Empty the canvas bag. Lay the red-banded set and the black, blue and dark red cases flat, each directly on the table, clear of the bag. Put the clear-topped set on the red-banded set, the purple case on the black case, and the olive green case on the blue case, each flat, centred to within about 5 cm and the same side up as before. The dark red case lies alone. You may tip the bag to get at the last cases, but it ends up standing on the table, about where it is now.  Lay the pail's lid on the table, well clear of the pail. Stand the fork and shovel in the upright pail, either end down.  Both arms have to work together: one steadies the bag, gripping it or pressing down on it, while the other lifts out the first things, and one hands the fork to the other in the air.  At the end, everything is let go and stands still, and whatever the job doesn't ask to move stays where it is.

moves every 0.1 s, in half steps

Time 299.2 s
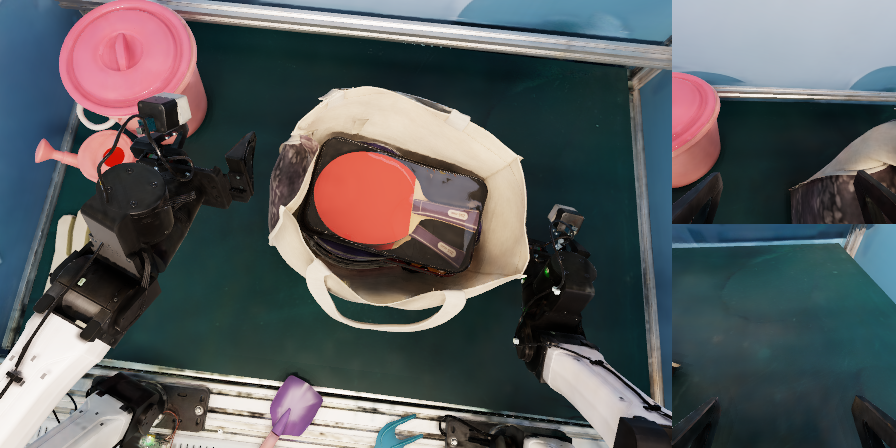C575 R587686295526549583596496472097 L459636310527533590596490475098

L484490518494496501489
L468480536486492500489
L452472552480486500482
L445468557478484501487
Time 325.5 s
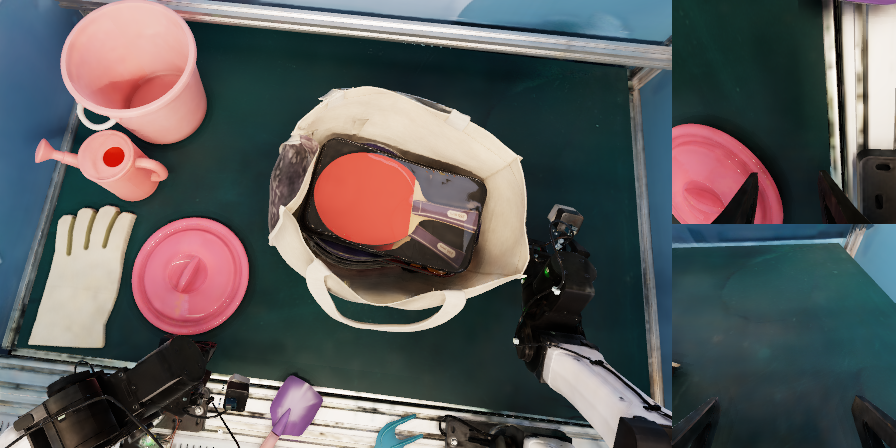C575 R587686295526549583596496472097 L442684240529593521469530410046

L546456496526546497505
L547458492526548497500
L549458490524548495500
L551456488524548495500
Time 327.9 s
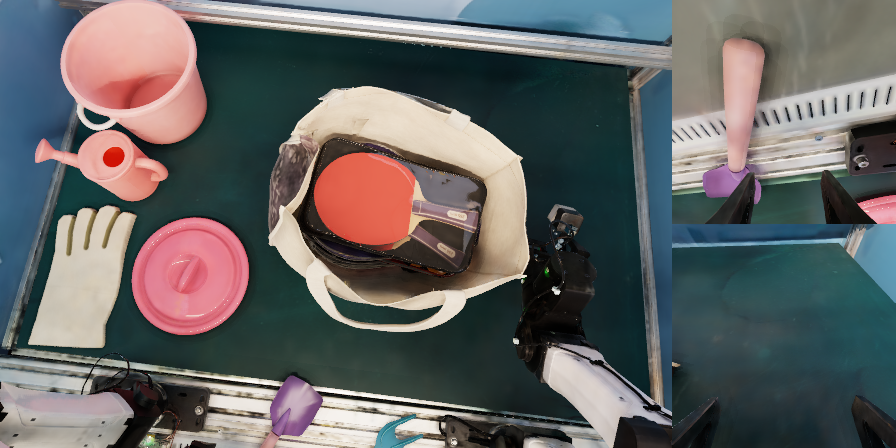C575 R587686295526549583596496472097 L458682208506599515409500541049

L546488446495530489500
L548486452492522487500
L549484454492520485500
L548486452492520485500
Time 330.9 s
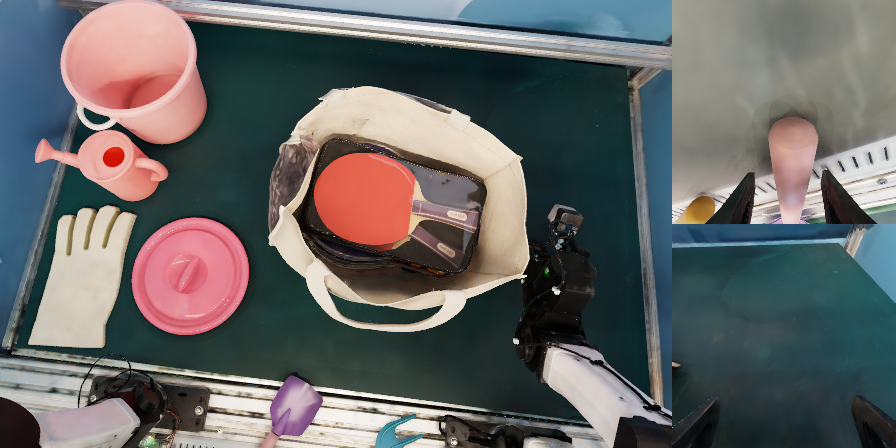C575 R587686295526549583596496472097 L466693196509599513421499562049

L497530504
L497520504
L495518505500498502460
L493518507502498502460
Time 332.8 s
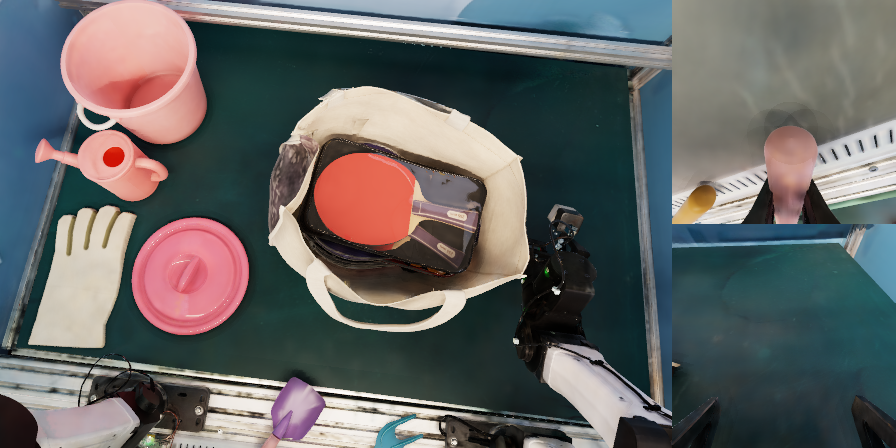C575 R587686295526549583596496472097 L466690197509598515421498562020

L500490500
L498496500
hold
hold
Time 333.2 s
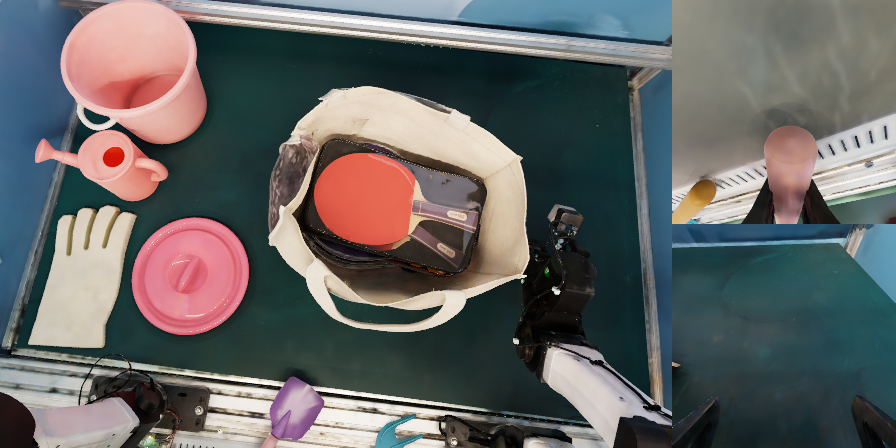C575 R587686295526549583596496472097 L465689197509598515421498561020

hold
hold
L508470513499490490490
L514440531502480482490
L513418553503470471490
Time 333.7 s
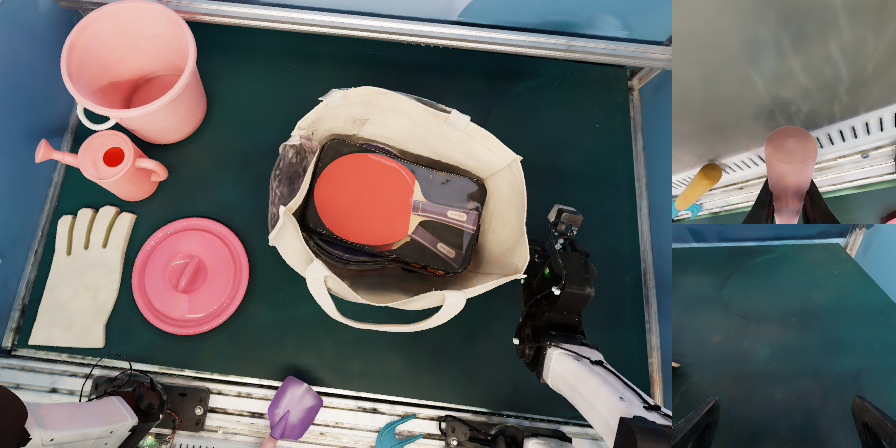C575 R587686295526549583596496472097 L466683198514598512418504557020

L509414575506460469490
L499428593508456471490
L496436597509454473490
L499440593505456471490
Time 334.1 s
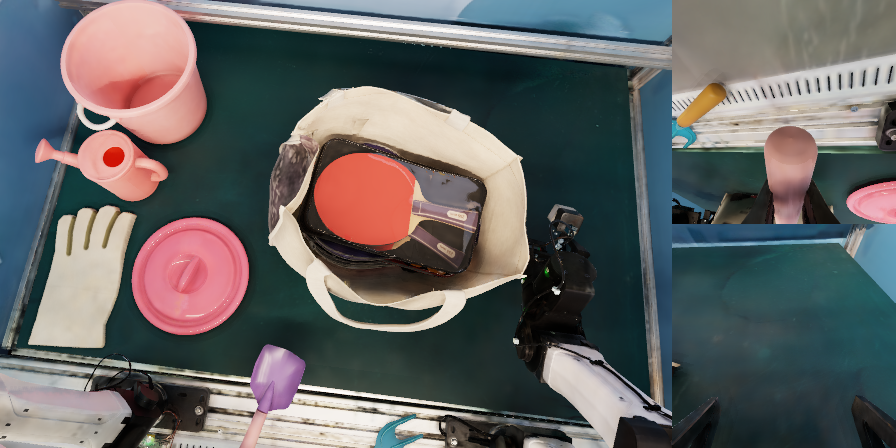C575 R587686295526549583596496472097 L464671209527595515410520538020

L503440588502456469490
L506438584502456468490
L510438579500458466490
L513438575500460464490
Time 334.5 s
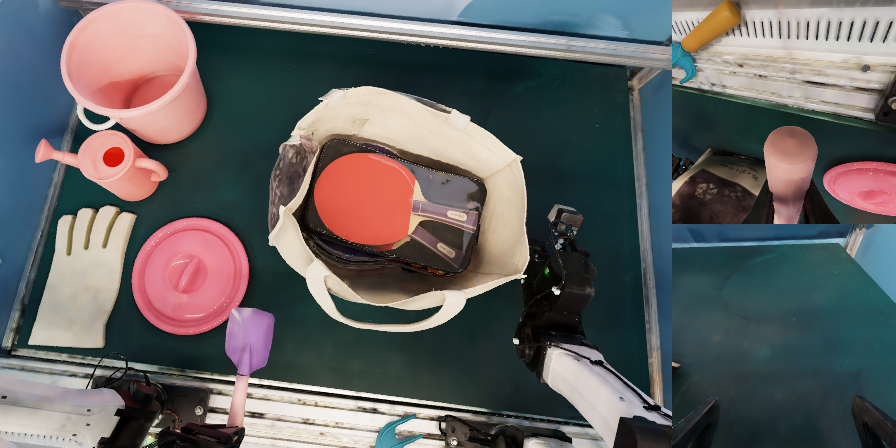C575 R587686295526549583596496472097 L462661222538591520408535516020

L517438570499460462490
L520436566497462462490
L524436564497462460490
L522434564497462458490
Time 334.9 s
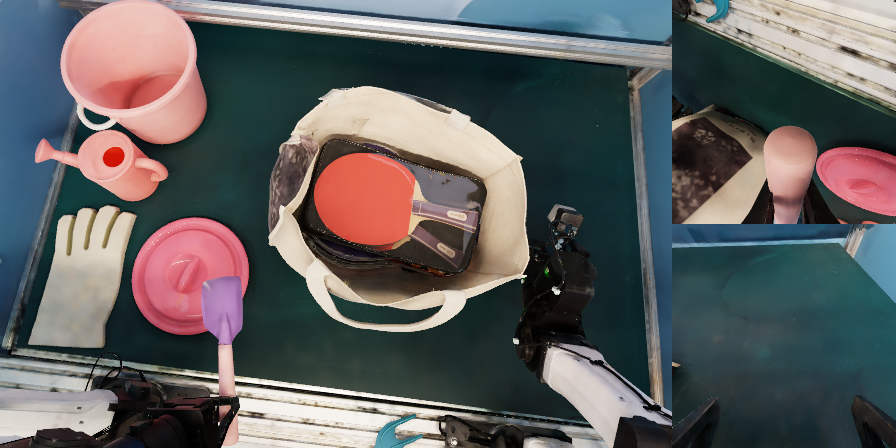C575 R587686295526549583596496472097 L460653232549584526414551495020

L524434564497464458490
L524430566499464456490
L524426566499466456490
L524426564501468456490
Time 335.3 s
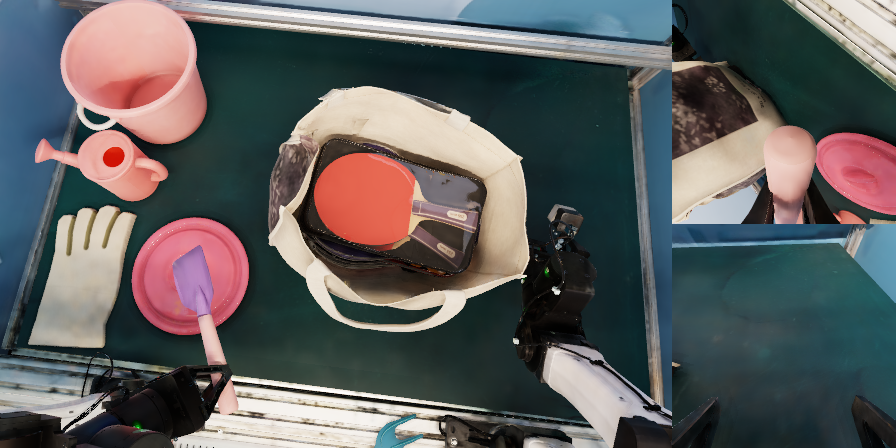C575 R587686295526549583596496472097 L457646241554576536428564474020

L524424564501468456490
L524424566503470455490
L526420567503470455490
L525418571504470453490
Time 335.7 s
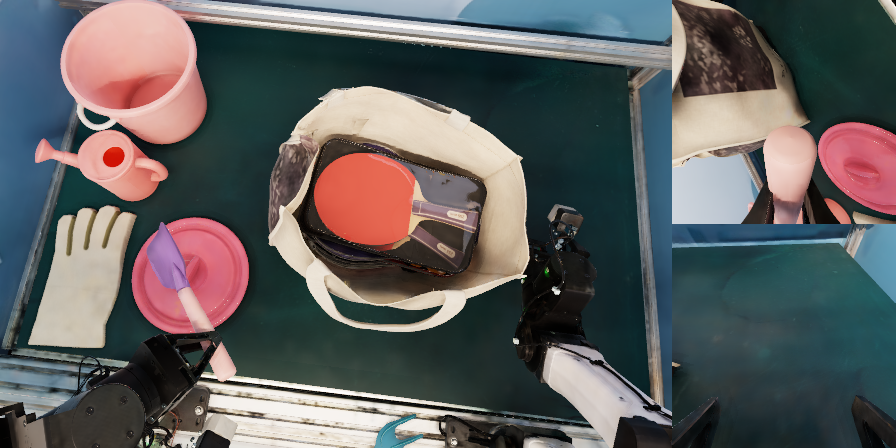C575 R587686295526549583596496472097 L454640251556568548446573458020

L525414575506470451490
L522414578506470451490
L520410580508472451490
L518408582510474452490
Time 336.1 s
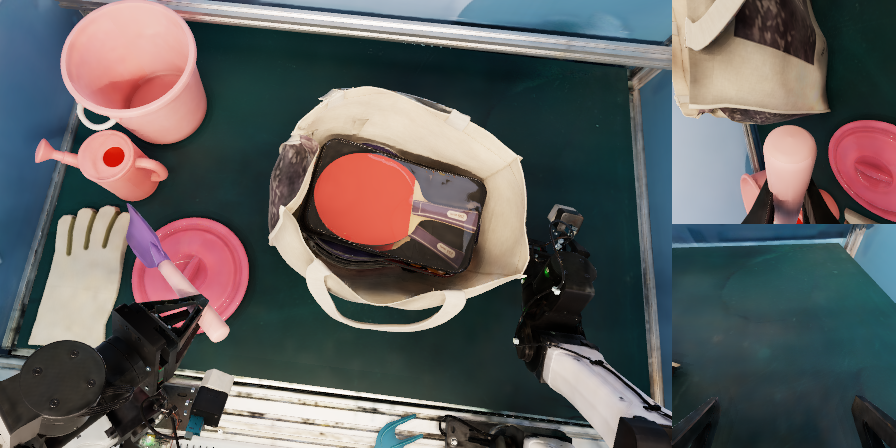C575 R587686295526549583596496472097 L451633260555560559470580447020

L516410585510474452490
L512410585511476454490
L507410588512476454490
L503408588514478454490
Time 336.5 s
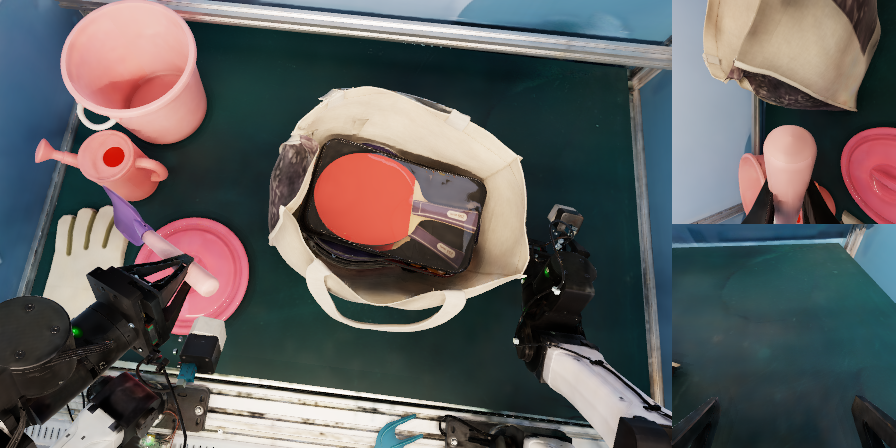C575 R587686295526549583596496472097 L449628269552553567490581443020

L499408589515478456490
L495408589517480456490
L493408592517480458490
L489410592519480457490
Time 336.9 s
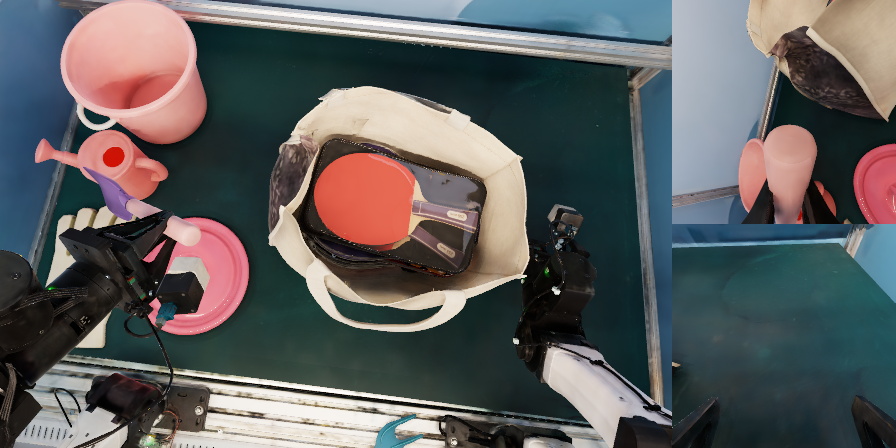C575 R587686295526549583596496472097 L445622281548545575516580442020

L487408590519480459490
L481408591519480459490
L477406591521480459490
L486418568522488469490
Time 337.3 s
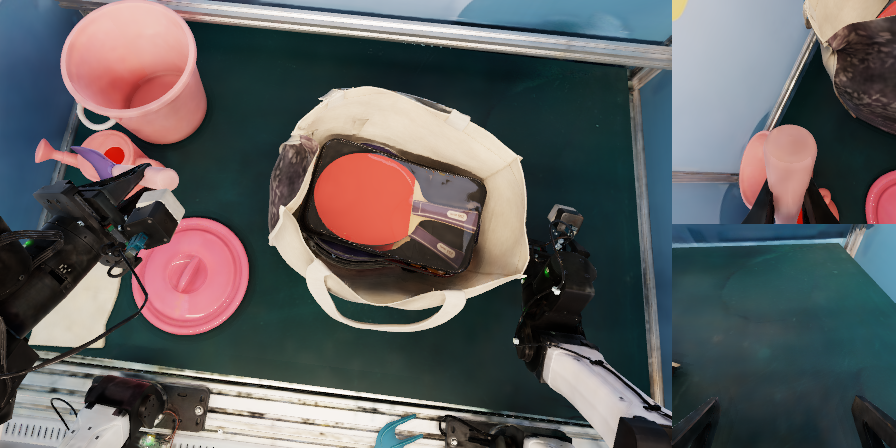C575 R587686295526549583596496472097 L441617293543540581536575444020

L489424562521490473490
L489426556521490475490
L483422560523488475490
L488434550522492481490
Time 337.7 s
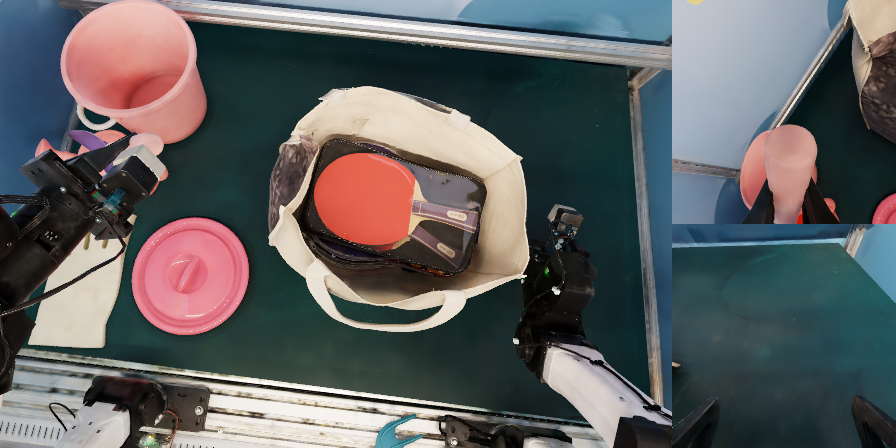C575 R587686295526549583596496472097 L439614299541536584547570447020

L489440544522494483490
L491440539522494485490
L491440539523494487490
L491440539521494487490
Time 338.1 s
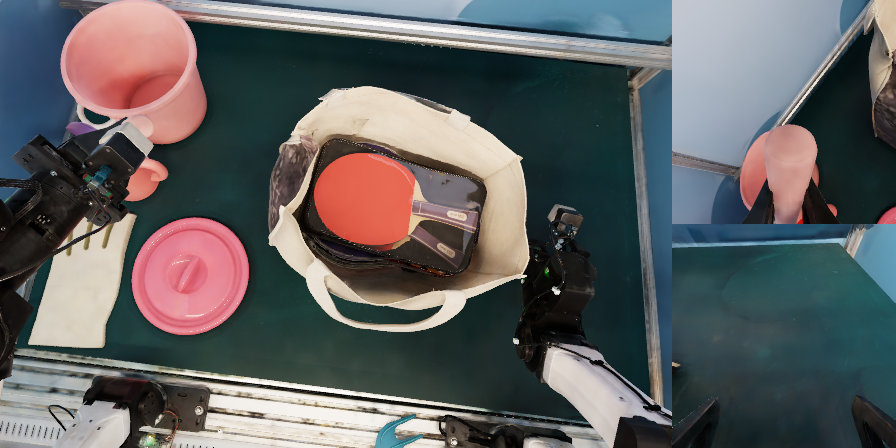C575 R587686295526549583596496472097 L437612302539534586553568449020

L490442537521496489490
L490444535521496489490
L492446533521496491490
L492448533521496491490
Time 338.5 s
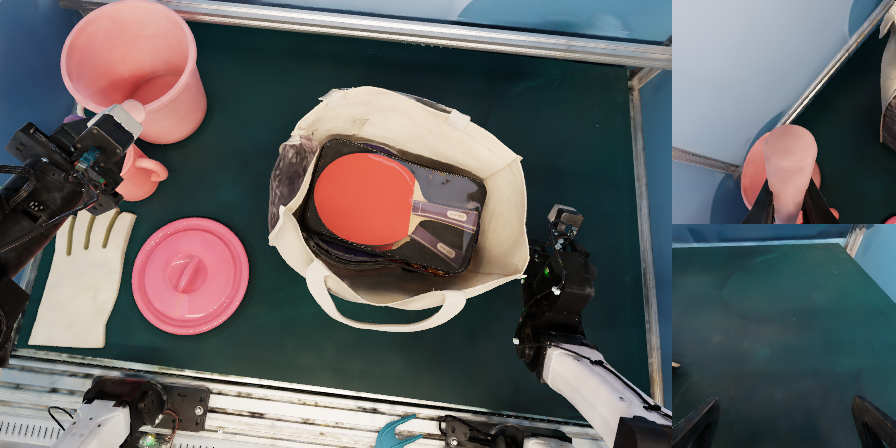C575 R587686295526549583596496472097 L436611304538533586557566450020

L493448529521496493490
L495450525522498495490
L496452521522500497490
L496454521522500497490
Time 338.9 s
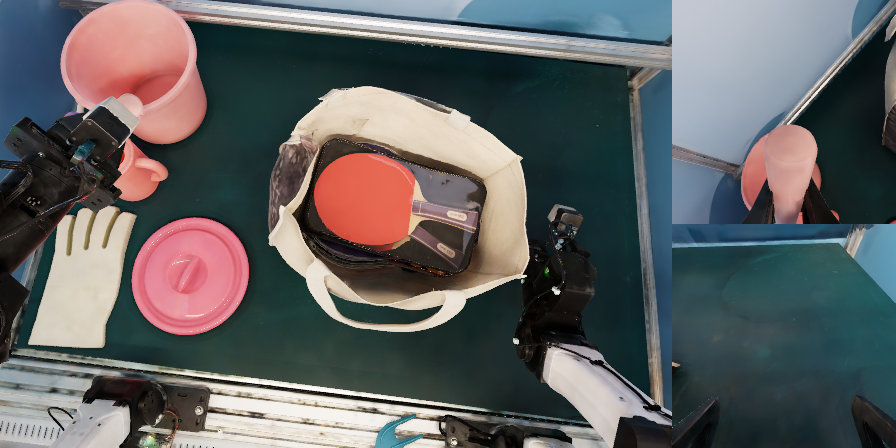C575 R587686295526549583596496472097 L436611305538532587559565451020

L496454521522500497490
L498454520522500497490
L500458518520500498490
L502464514518500498490
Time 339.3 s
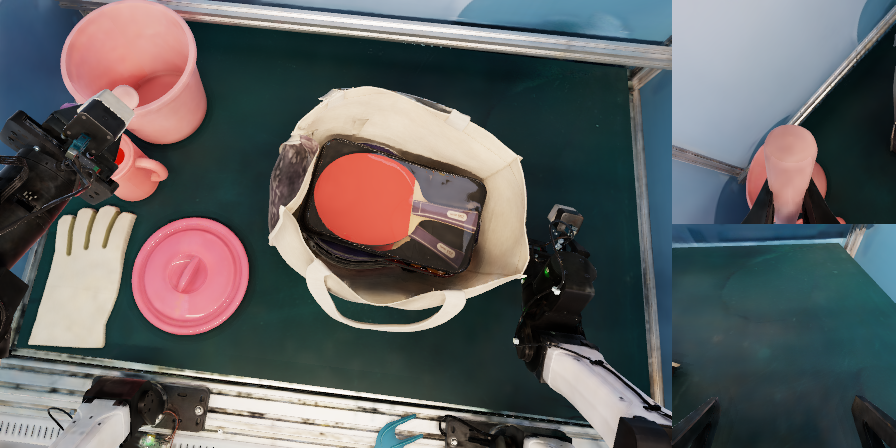C575 R587686295526549583596496472097 L436609307538529588559566453020

L501470508514500498490
L500478504510500499490
L500488502
L498496500
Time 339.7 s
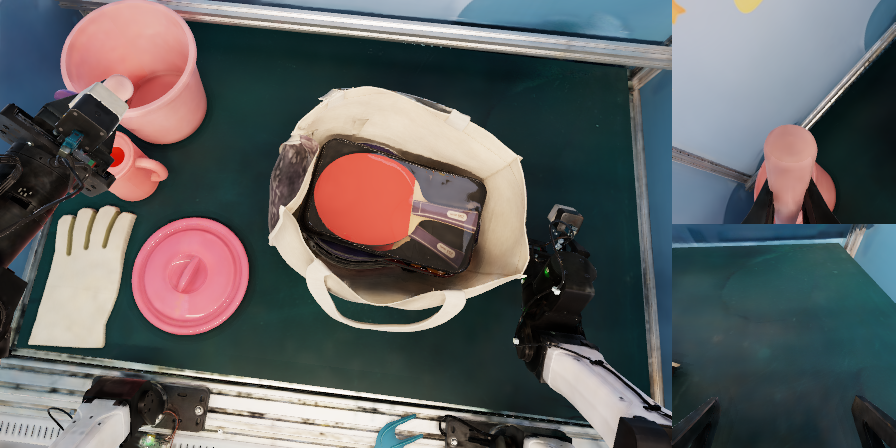C575 R587686295526549583596496472097 L436605308538523590560568457020

hold
hold
hold
L500504500
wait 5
L487492524499494492490
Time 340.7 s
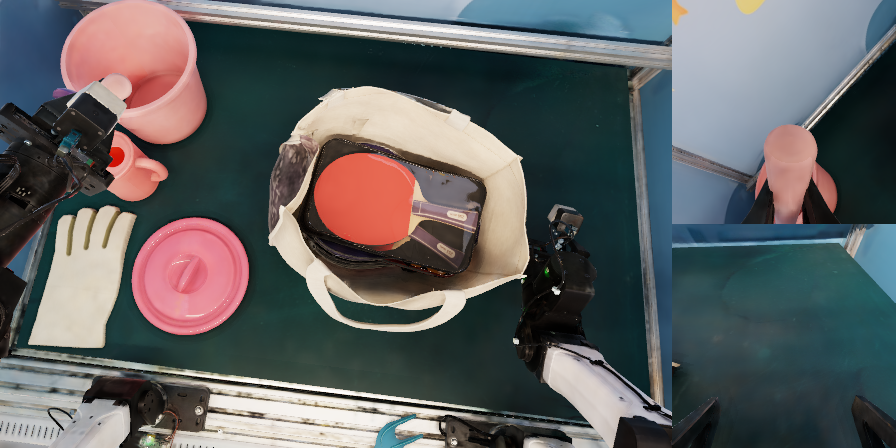C575 R587686295526549583596496472097 L435605309538522590560568458020

L472482548498486482490
L460472567499480474490
L457466574500478470490
L457462574504476467490
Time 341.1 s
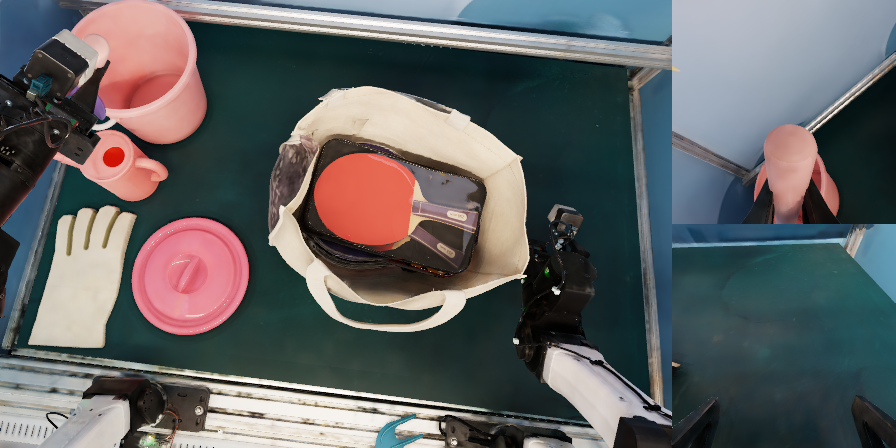C575 R587686295526549583596496472097 L431604318532522592571559461020

L453458574506476465490
L453462576506476465490
L449466579504474465490
L451474581504474463490
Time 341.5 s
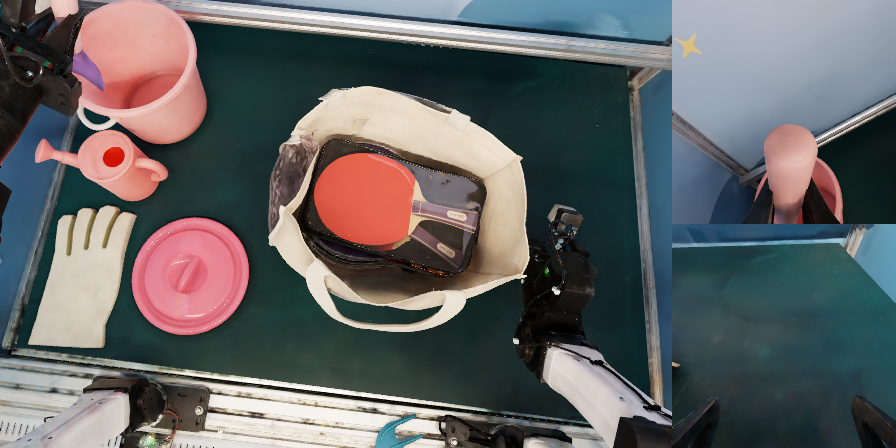C575 R587686295526549583596496472097 L425600330525517595583546469020

L450480583502474464490
L449492581501474462490
L449500581499474462490
L453514578499474462490
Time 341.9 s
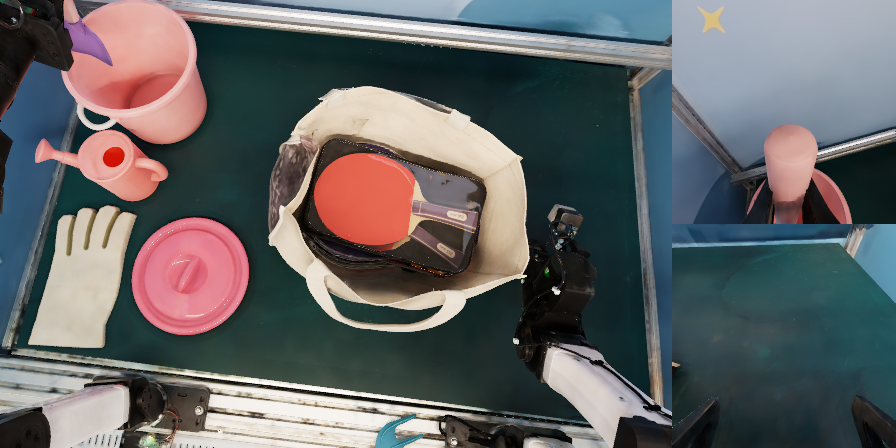C575 R587686295526549583596496472097 L420602343518516597593529478020

L453520576497476462490
L456532572496476464490
L458538570496478464490
L471548560493482473490
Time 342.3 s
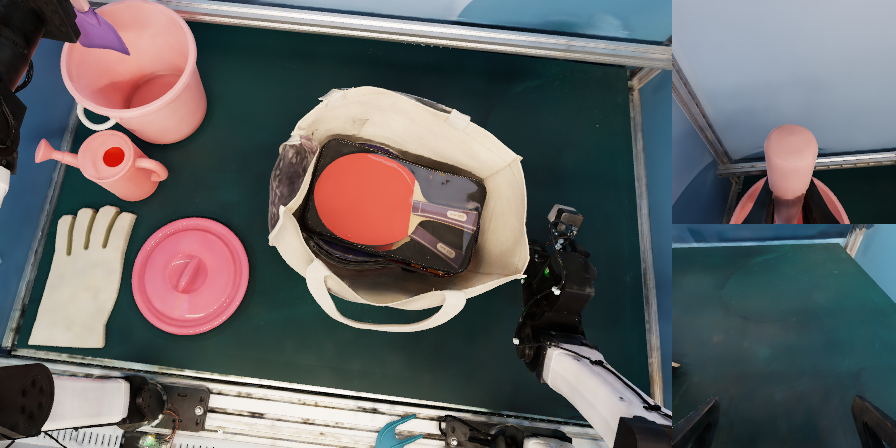C575 R587686295526549583596496472097 L416609354512519597598511486020

L480556553491488479490
L491564545493494489490
L499568542494500497490
L503572540494504501490
